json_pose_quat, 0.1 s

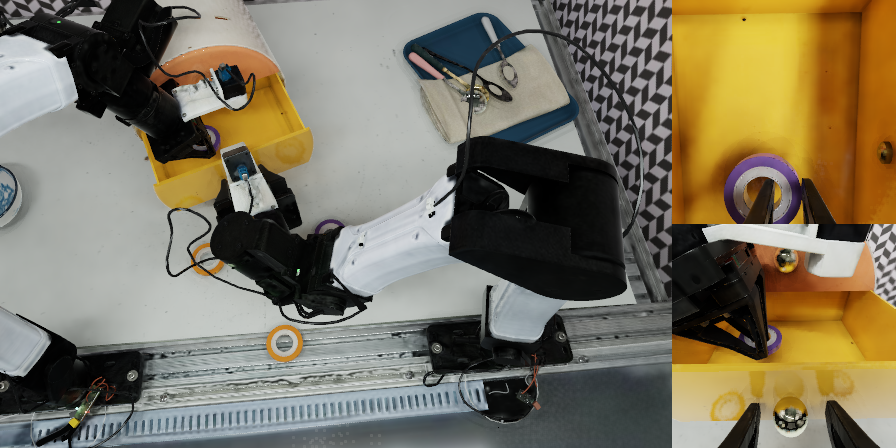R 235 38 137, 91 31 -27, 32 -95 1, 50. L 299 95 137, 13 -34 -93, -94 -34 -1, 19. Camera -109 -67 713, 42 -3 -91, -9 -100 -1
{"right": {"position": [0.235, 0.038, 0.137], "rotation": [0.095, -0.784, -0.132, -0.599], "gripper": 0.050}, "left": {"position": [0.299, 0.095, 0.137], "rotation": [0.100, 0.804, -0.565, 0.154], "gripper": 0.019}}

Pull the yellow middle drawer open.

{"left": {"position": [0.298, 0.096, 0.128], "rotation": [0.093, 0.807, -0.566, 0.144], "gripper": 0.015}}
